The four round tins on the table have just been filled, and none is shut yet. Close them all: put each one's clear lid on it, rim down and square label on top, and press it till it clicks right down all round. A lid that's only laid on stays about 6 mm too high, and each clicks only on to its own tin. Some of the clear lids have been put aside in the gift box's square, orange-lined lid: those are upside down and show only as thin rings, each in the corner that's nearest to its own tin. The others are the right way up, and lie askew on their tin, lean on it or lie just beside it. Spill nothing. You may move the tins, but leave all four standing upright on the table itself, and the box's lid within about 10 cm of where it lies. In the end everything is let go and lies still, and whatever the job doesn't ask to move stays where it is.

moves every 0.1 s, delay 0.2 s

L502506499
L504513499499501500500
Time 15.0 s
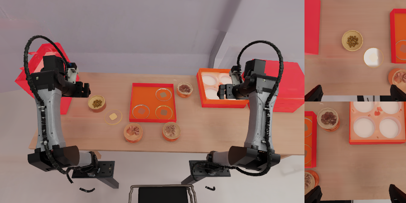C556 R598649363504587550600495500093 L418650365501587549600499499093

L509525497498502501500
L512530496499503501500
L513526497500503501500
L512526499502502502500
L512528501502502502500
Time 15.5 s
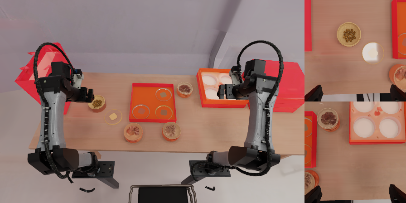C556 R598649363504587550600495500093 L422663362504591542600497496093

L513532499501502502500
L512532500501502502500
L512532501502502502500
L513532502502502501500
L513532502502502501500
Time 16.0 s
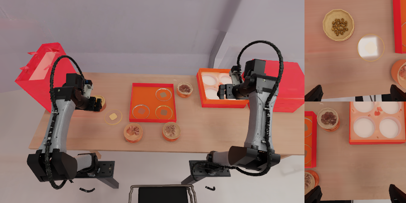C556 R598649363504587550600495500093 L427677360505593538600498491093

L513532502502502501500
L513532502501502501500
L513533502501502501500
L514533503501502501500
L514534502501501501500
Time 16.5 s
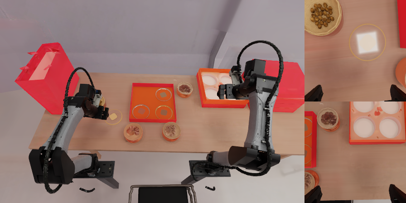C556 R598649363504587550600495500093 L434695358506594533599498486093

L514534502
L514531503502499501500
L512526504503499501500
L510520505503499501500
L506511506503498501500
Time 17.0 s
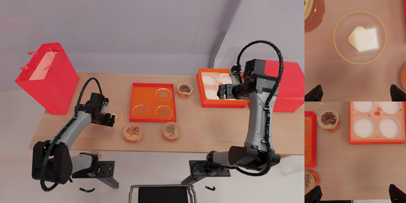C556 R598649363504587550600495500093 L440710356506595530598499482093

L503509506503498500500
L501510505502498500500
L500512502
L500512501
L500510502
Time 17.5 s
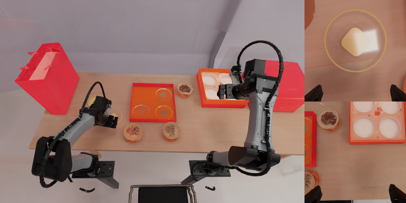C556 R598649363504587550600495500093 L441715357506595532599499483093

L500509502
L500509502
L500508501
L500505501
L500503500
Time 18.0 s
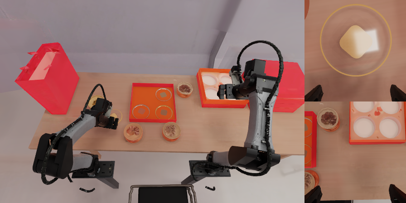C556 R598649363504587550600495500093 L441718357507594532599499483093

hold
L499502500
L499502499
L499502499
L499502498
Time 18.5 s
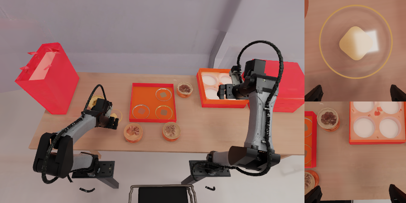C556 R598649363504587550600495500093 L441718358507594533599499483093

L499502499
L499502498
L499502499
L499502498
L499502498
L499502498
L499502499
L499502498
L499502499
L499502499
L499502499
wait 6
L501506501
L501512503500501500500
L500511502
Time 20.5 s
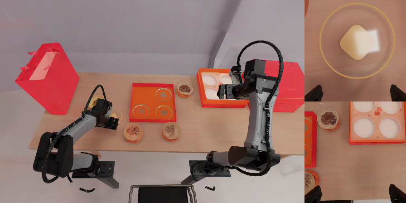C556 R598649363504587550600495500093 L441719357506594532599500484093

L501509505501502499500
L501506508502502498500
L502505508502502498500
L502504508
L502502510
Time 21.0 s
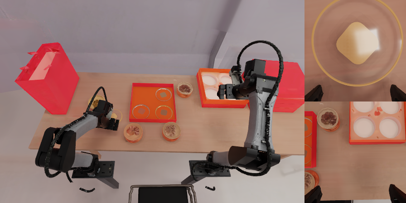C556 R598649363504587550600495500093 L441724358505595531599500484093

L502500509
L502499511
L503499511
L503498510
L502499507
